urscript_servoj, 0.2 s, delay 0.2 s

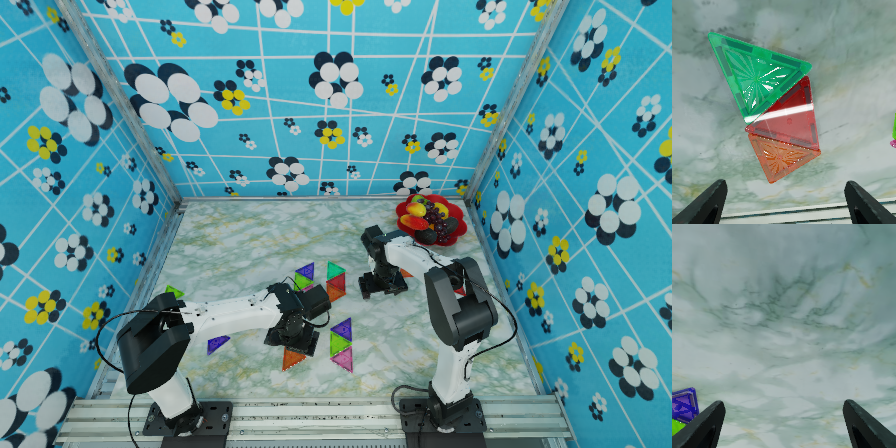R joints 22 107 73 -58 0 10, 303 -186 53, -5 -2 -100, 19 -98 1, 84. L joints -57 100 64 -56 0 -42, 157 62 55, -3 3 -100, -25 -97 -3, 83. Camera -116 -49 898, 64 -1 -77, -1 -100 0
servoj([0.3825, 1.8755, 1.2825, -1.0186, 0.0033, 0.1818]) # right
rq_move(24) # right
servoj([-0.9909, 1.7370, 1.1175, -0.9860, 0.0021, -0.7417]) # left
rq_move(26) # left

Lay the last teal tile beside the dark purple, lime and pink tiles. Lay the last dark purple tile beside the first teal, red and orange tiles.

servoj([0.2315, 1.7413, 1.1279, -0.9693, -0.0035, -0.0811]) # right
rq_move(22) # right
servoj([-0.8561, 1.5853, 0.9480, -0.9363, -0.0041, -0.4736]) # left
rq_move(22) # left
